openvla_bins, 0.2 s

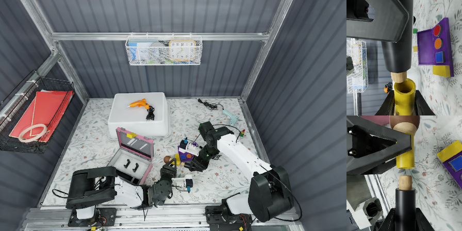R 90 238 766, -48 68 55, 37 -40 84, 24. L 5 227 794, 36 -62 70, 0 75 66, 23. Camera 867, -1 -64 -77

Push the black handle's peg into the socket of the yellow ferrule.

128 128 128 128 128 128 0 128 128 128 128 128 128 0
